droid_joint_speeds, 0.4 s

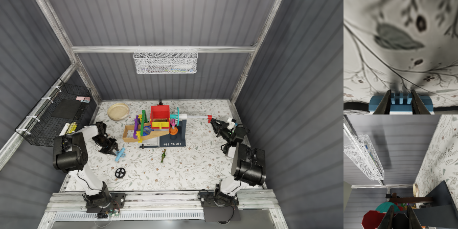R joints -23 92 29 63 -53 91, 394 -312 186, 85 52 -2, -3 1 -100, 17. L joints 12 106 62 -57 16 -56, 273 315 17, -11 -30 -95, 93 -36 0, 26. Camera -119 -55 894, 63 0 -78, -1 -100 -1

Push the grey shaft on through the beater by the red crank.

[0.00, -0.01, 0.00, -0.03, 0.02, -0.01, 0.98, 0.00, 0.00, 0.00, 0.00, 0.00, 0.00, 1.00]
